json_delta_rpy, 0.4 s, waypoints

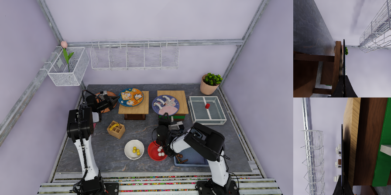R 381 -69 131, 97 -25 -3, -4 -3 -100, 2. L 527 242 129, 59 -81 -4, 6 0 100, 2. Camera -113 52 887, 64 0 -77, -2 -100 -1

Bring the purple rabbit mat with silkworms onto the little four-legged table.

{"right": {"position": {"x": -0.3, "y": -0.5, "z": 34.0}, "rotation": {"roll": 0.7, "pitch": -1.6, "yaw": 0.0}, "grip": 0.00}, "left": {"position": {"x": 1.6, "y": 0.1, "z": 34.5}, "rotation": {"roll": -0.5, "pitch": -1.9, "yaw": 0.0}, "grip": 0.00}}
